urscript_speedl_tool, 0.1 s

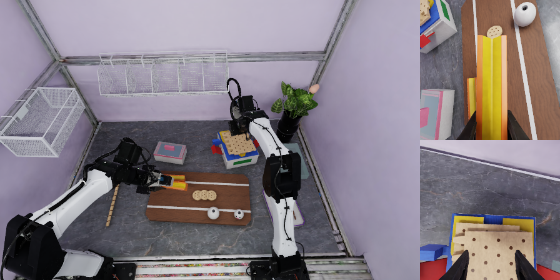R 120 746 682, -17 82 54, 96 1 28, 52. L -181 736 393, 60 77 20, -14 35 -93, 28. Camera 881, -1 77 64, 100 1 0

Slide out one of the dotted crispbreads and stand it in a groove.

speedl(in_tool([-0.003, 0.002, 0.004, 0.00, 0.00, 0.00]), a=5) # right
rq_move(112) # right
speedl(in_tool([-0.056, 0.052, 0.001, -0.37, -0.17, -0.38]), a=5) # left
rq_move(255) # left
